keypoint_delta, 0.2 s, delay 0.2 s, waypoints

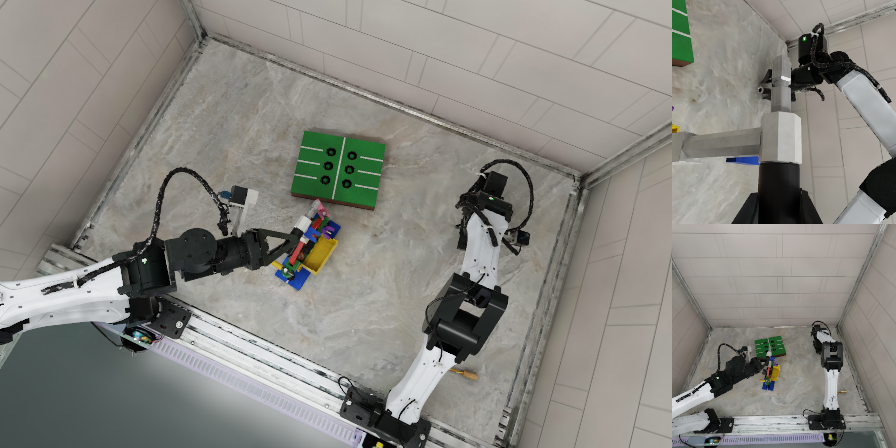R 351 998 226, 27 96 -6, 25 -1 97, 46. L -87 739 167, 88 35 32, 43 -87 -25, 21. Camera 1012, 0 97 26, 100 0 0

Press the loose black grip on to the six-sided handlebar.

R500501498509500545486501455 L501499500490519507508483496
